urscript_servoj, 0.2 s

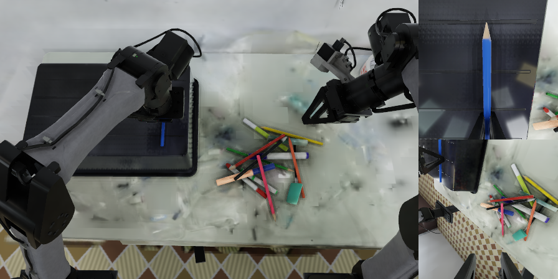R joints 1 104 102 -92 -38 -18, 314 -196 219, -9 62 -78, 26 -74 -62, 30. L joints -32 113 101 -68 -4 -31, 364 106 125, 17 0 -98, 0 -100 0, 6. Camera 9 -4 877, 37 1 -93, 1 -100 -1
servoj([0.0217, 1.8225, 1.7768, -1.6100, -0.6608, -0.3096]) # right
rq_move(171) # right
servoj([-0.5514, 1.9797, 1.7601, -1.1847, -0.0758, -0.5455]) # left
rq_move(237) # left

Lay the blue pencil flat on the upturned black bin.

servoj([0.0203, 1.8195, 1.7687, -1.6407, -0.6643, -0.3114]) # right
rq_move(172) # right
servoj([-0.5518, 1.9983, 1.7570, -1.1874, -0.0732, -0.5459]) # left
rq_move(255) # left
